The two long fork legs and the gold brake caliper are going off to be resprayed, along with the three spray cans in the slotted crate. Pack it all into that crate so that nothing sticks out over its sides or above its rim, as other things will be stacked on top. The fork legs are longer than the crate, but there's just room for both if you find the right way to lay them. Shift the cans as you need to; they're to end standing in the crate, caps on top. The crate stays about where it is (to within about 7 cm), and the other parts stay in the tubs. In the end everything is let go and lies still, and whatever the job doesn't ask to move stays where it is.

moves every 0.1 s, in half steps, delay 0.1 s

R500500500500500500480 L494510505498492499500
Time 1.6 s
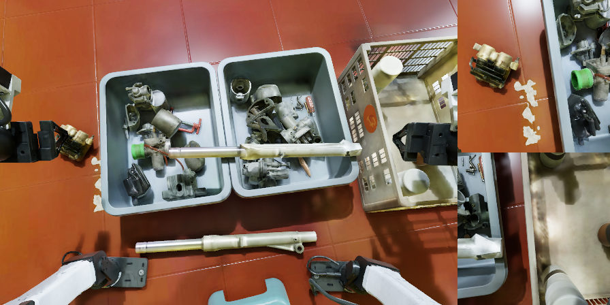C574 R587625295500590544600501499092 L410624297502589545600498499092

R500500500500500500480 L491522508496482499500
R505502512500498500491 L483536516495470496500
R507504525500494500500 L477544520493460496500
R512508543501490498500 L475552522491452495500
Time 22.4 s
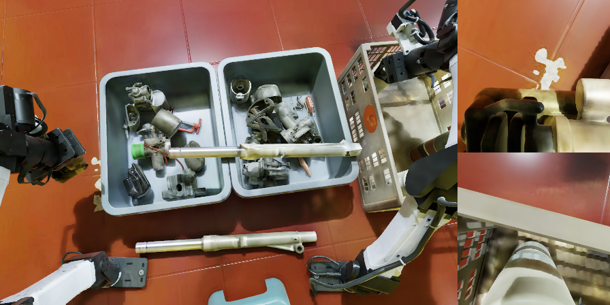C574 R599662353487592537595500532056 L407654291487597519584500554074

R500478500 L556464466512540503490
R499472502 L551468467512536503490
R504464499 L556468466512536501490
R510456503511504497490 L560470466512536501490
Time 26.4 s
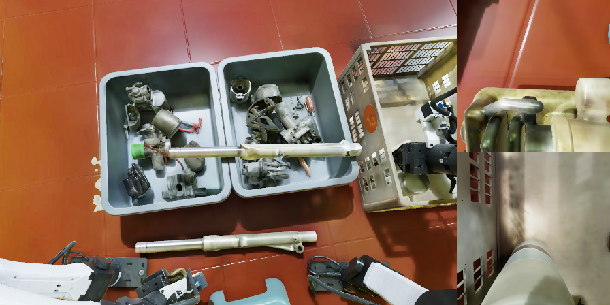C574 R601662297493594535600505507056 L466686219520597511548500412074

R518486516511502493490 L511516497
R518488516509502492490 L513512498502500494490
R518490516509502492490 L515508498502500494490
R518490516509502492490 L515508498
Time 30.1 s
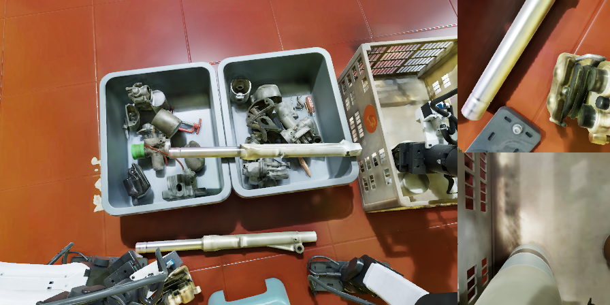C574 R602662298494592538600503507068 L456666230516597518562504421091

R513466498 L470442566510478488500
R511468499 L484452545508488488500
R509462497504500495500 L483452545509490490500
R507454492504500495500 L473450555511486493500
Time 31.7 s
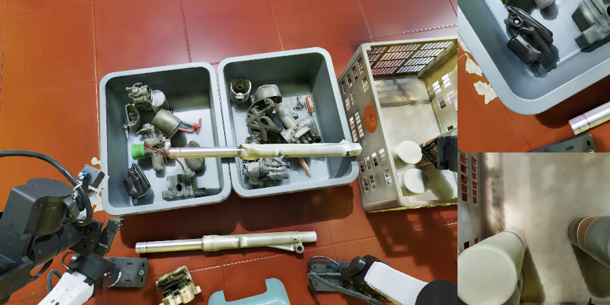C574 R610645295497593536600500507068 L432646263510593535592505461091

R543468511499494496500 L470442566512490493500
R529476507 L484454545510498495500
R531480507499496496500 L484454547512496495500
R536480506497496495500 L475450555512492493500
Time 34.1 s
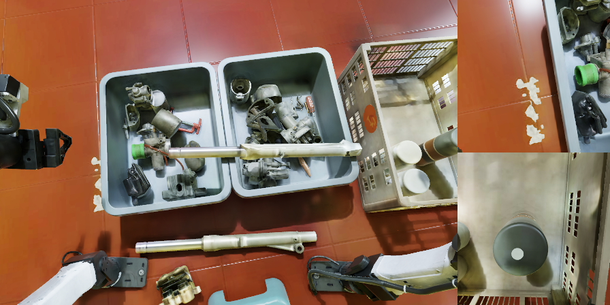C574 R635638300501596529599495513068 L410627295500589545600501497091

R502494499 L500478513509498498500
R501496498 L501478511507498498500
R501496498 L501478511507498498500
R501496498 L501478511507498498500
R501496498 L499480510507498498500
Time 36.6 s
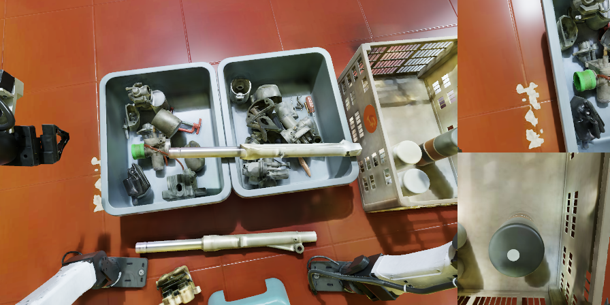C574 R636642301501596528599495513089 L410624297501588548600500498091

R478582512488498511500
R478554510491500510500
R481548509494500507500
R484546512
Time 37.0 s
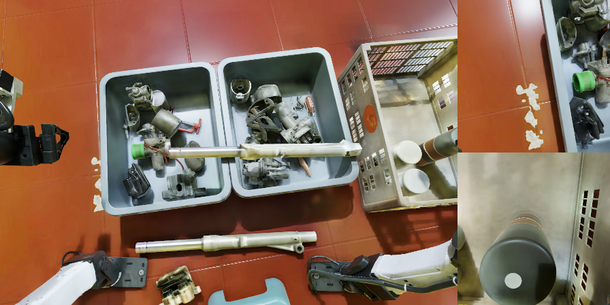C574 R635651302498597525599499515089 L410624297501588548600500497091

R481548509496502505500
R481540509496502505500
R481534507
R481532507
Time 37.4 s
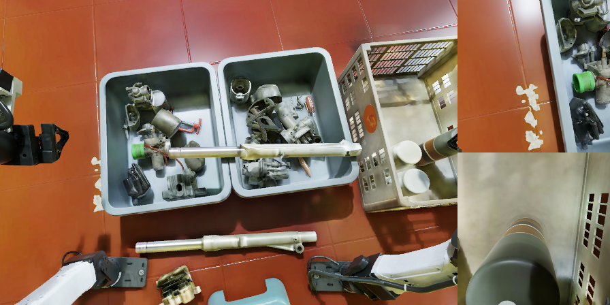C574 R635656304497597524599499514089 L410624297501588548600500498091

R482532505
R482530505
R482530505
R482526505
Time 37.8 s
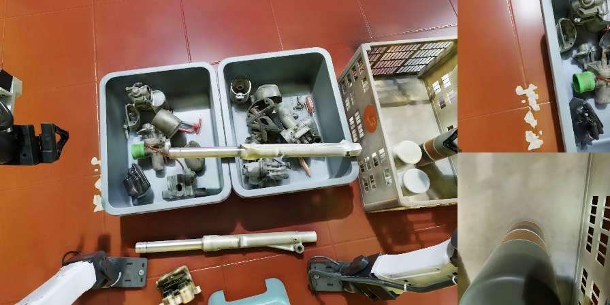C574 R635659304497597524599500514089 L410624297501588548600500498091

R482520503
R482516503
R482516503
R483516501
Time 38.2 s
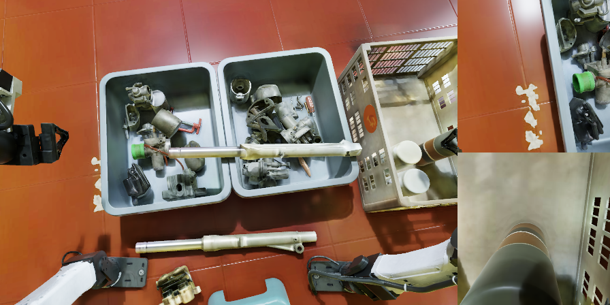C574 R635660305497597524599500514089 L410624297501588548600500498091

R483514501
R485514502
R485512502
R485512502
R485512502
R485512502
R485512502
R487510502
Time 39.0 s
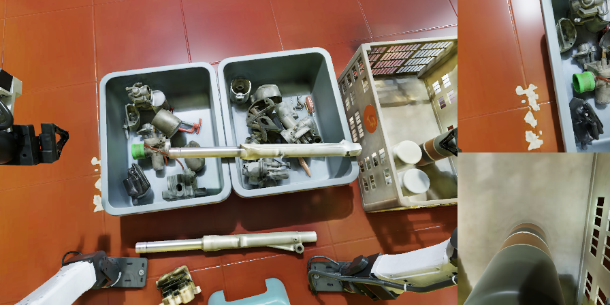C574 R634661305496597523599501514089 L410624297501588548600500498091

R491504502
R496500501
hold
hold
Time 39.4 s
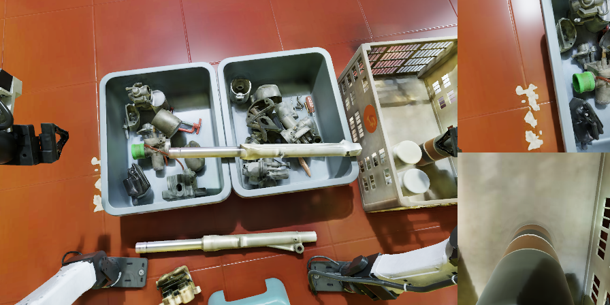C574 R633662305495597523599502514089 L410624297501588548600500498091

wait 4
R498496499
R500496500
R500496500
R500496500
R500496500
R500494500501500498460
R500494500501500498460
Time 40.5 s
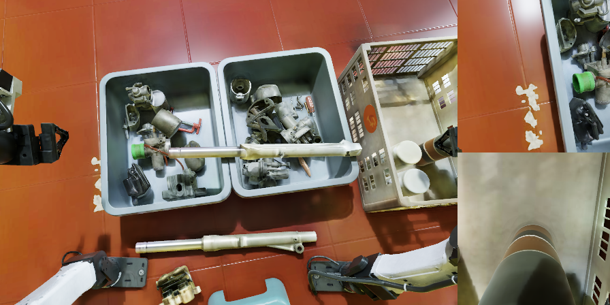C574 R633662305495597522599502514079 L410624297501588548600500498091

R500494500501500498477
R500494500501500498488
R500494500500500500488
R501494498500500500488
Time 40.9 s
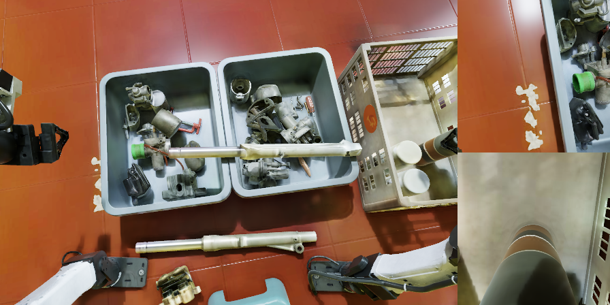C574 R633662305495597522599502514057 L410624297501588548600500498091

R500494500
R500494500
R500494500
R500494500
R499470496
R498444493
R491444474
R487458461511500493490
R479472450510500495490
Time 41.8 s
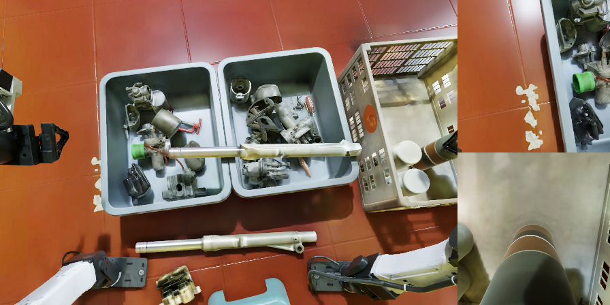C574 R630659301493598519599504514057 L410624297501588548600500498091

R473474436508498494490
R476480432508498494490
R479484437507498496490
R482490447507498496490
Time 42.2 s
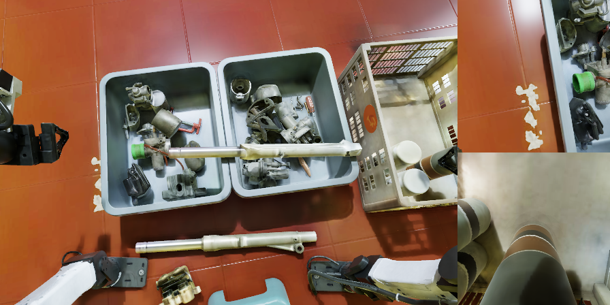C574 R623657289495598520599503513057 L410624297501588548600500498091

R486496456507496498490
R486500463507496498490
R493498475507496498490
R499502489507496498490
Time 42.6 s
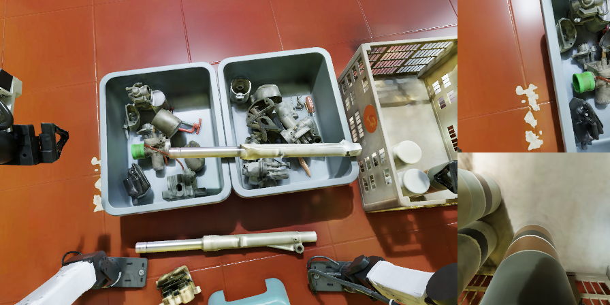C574 R621657283495598519599502513057 L410624297501588548600500498091

R502508499507498498490
R504512501506498500490
R504510499506498500490
R504508501506498500490
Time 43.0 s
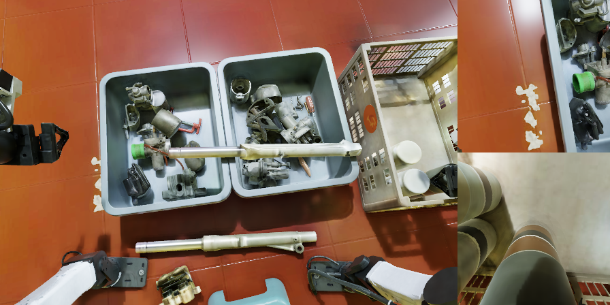C574 R620660282495598520599502514057 L410624297501588548600500498091

R504510501506498500490
R504510501506498500490
R504504501506498500490
R504498501506498500490
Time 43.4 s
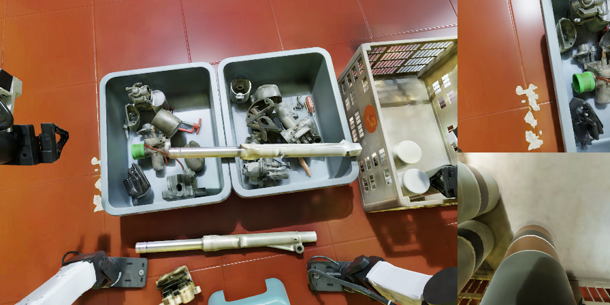C574 R620662282495598520599502514057 L410624297501588548600500498091

R504498501506498500490
R504498501506498500490
R504498501506500500490
R504498501506500500490
R504498501506500500490
R504498501506498500490
R506498502506498500490
R506498502506500500490
R504498501506500500490
R504498501
R504498501
R506498502
R506498502
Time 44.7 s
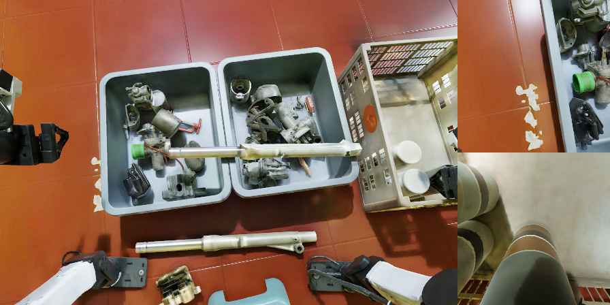C574 R620662282496598521599501514057 L410624297501588548600500498091

R504498501
hold
hold
hold
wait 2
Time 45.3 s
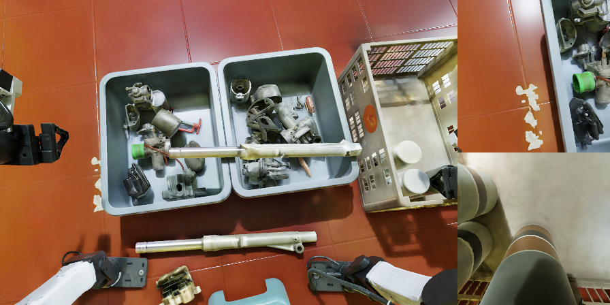C574 R621662282496598522599501513057 L410624297501588548600500498091

hold
hold
hold
R499498502500500500514
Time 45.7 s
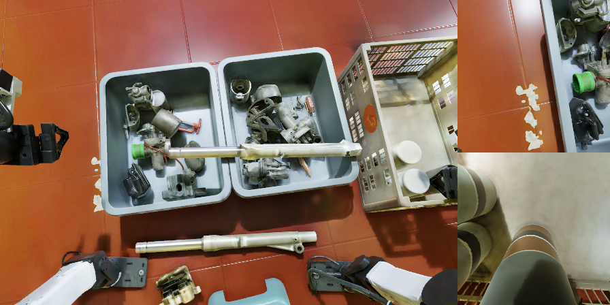C574 R621662282496597522599501514057 L410624297501588548600500498091

R499498502500500500512
R499498502500500500508
hold
hold
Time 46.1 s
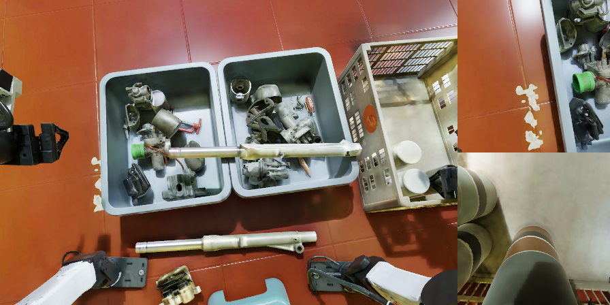C574 R621662282496597523599501514069 L410624297501588548600500498091

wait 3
R502474494
R501448488
R482420482502490499500
R463408477506482495500
R440426478506474495500
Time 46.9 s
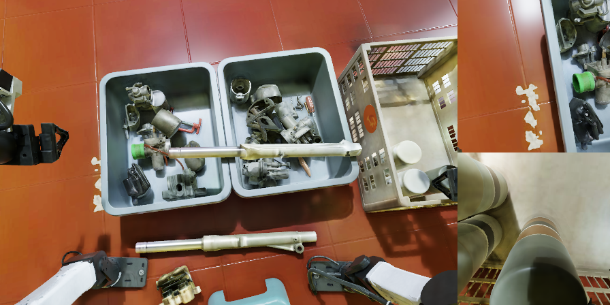C574 R618655280494598521599503516069 L410624297501588548600500498091

R429446487511468493500
R419468491507466496500
R438484492502474499500
R433498486499476502500
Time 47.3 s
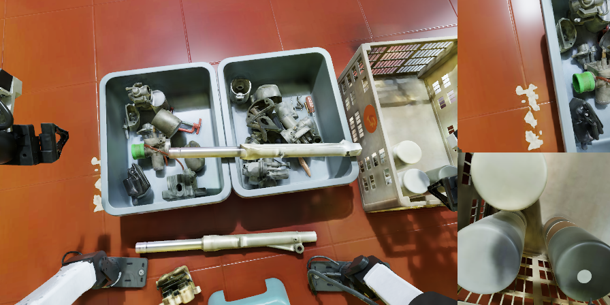C574 R606644276494597525595497532069 L410624297501588548600500498091

R424506482497472503500
R411506478497468503500
R434504483499476504500
R435508481497478503500
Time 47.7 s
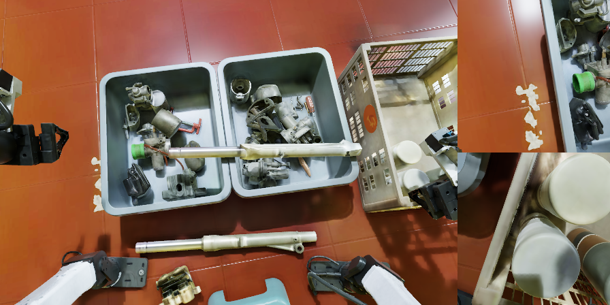C574 R595643274491596525589496545069 L410624297501588548600500498091

R425512478495474503500
R412512474495470503500
R440510478497482503500
R442514477495486503500
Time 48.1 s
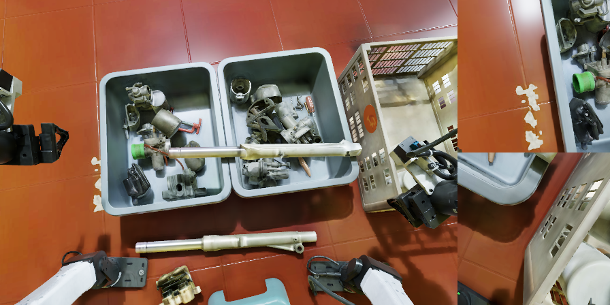C574 R584643272488596525581495558069 L410624297501588548600500498091

R433518474493482502500
R419518470493476502500
R447514476494488500500
R449516475492490498500
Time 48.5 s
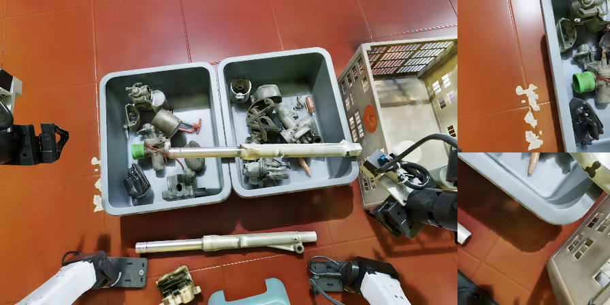C574 R571644268482596523570496571069 L410624297501588548600500498091

R441520474490486497500
R429522471491482495500
R456518481493492496500
R458518481493494496500
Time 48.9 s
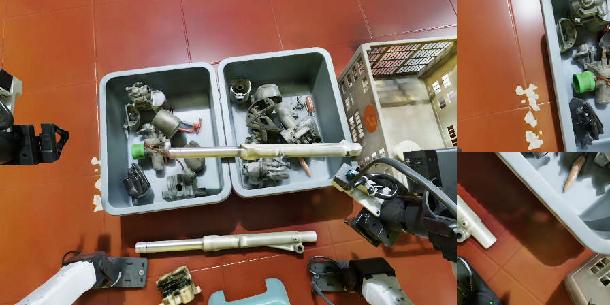C574 R561645265479596519559497580069 L410624297501588548600500498091

R448520478495488494500
R433522474495482494500
R458518481495494494500
R459518484495494494500
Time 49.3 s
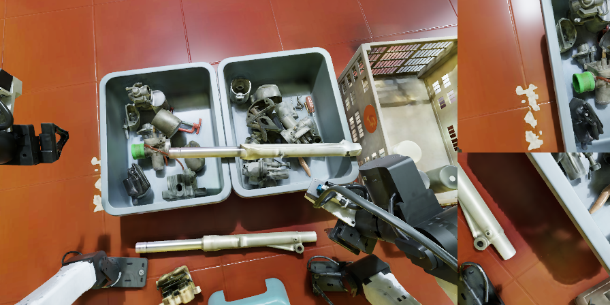C574 R550646261477596515547498588069 L410624297501588548600500498091

R447522480496488493500
R432526476496482493500
R459524484494492492500
R459524484497492491500
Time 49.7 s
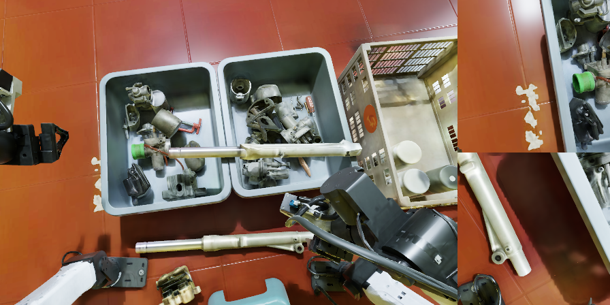C574 R540648257475596512536498593069 L410624297501588548600500498091

R447524480498486491500
R430526475496480493500
R456522485498490491500
R455518484500488494500
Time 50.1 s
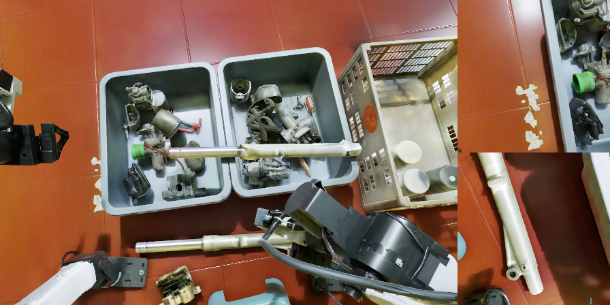C574 R529651252476597506523500597069 L410624297501588548600500498091

R443514481501484496500
R427518478500478494500
R450510487501486496500
R445504488502484499500
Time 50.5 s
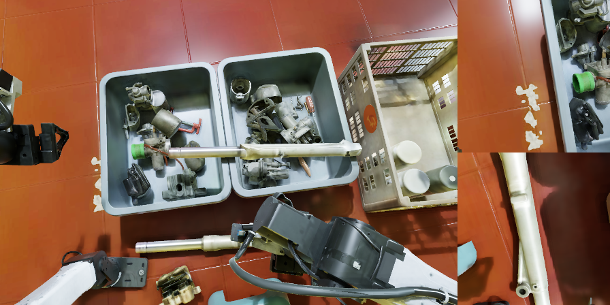C574 R521654249477597503512500599069 L410624297501588548600500498091

R434500483504480501500
R418506476502474501500
R417512471502472499500
R417510469502470499500
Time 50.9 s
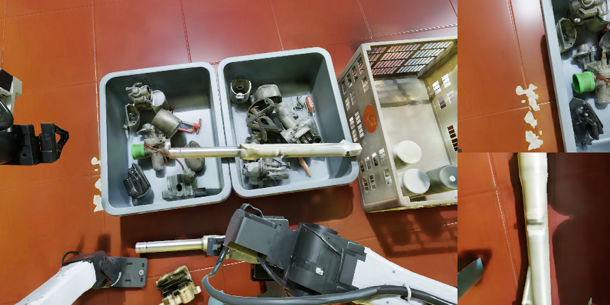C574 R509656244477597499498500600069 L410624297501588548600500498091

R416510467502468501500
R417510465502466501500
R415510462500466500500
R416510460499464502500
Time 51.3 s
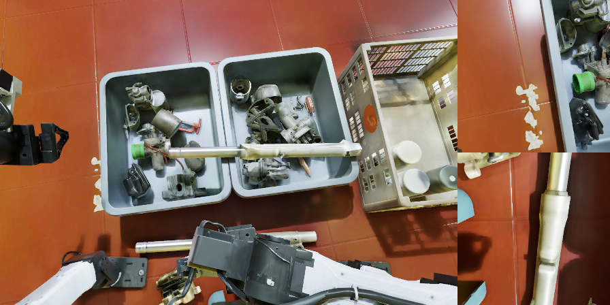C574 R497658239479598496483500599069 L410624297501588548600500498091

R414512458499464502500
R418514453499464502500
R424514454499466502500
R445510467500474500500
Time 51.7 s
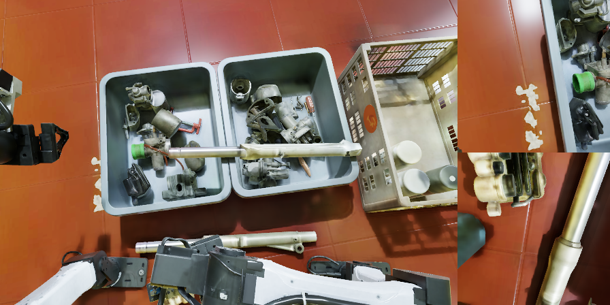C574 R485660233479598492466501594069 L410624297501588548600500498091

R452508471500478500500
R456506472499480502500
R460510472500480500500
R468512474501482498500
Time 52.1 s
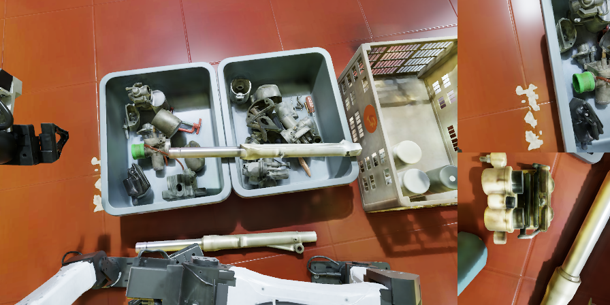C574 R477661229479597490456500590069 L410624297501588548600500498091

R473510477501484498500
R478510481501488498500
R480508482499488498500
R480510482499490496500
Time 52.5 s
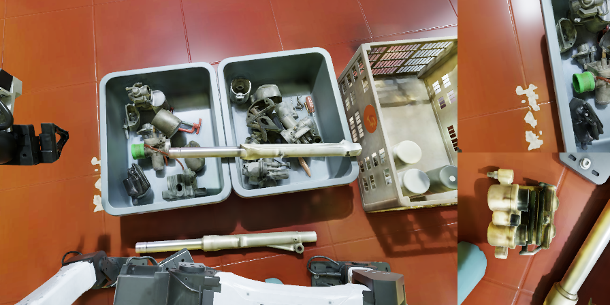C574 R473661226479597489451500587069 L410624297501588548600500498091

R480510482499488496500
R483512480499490496500
R488510484501492498500
R493508488501494498500
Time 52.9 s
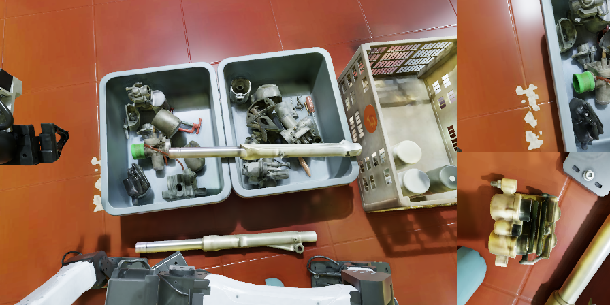C574 R471662225480597488447500585069 L410624297501588548600500498091

R494508492
R494508492
R494508492
R494508492
R494508492
R494508492
R495506494
R497504497
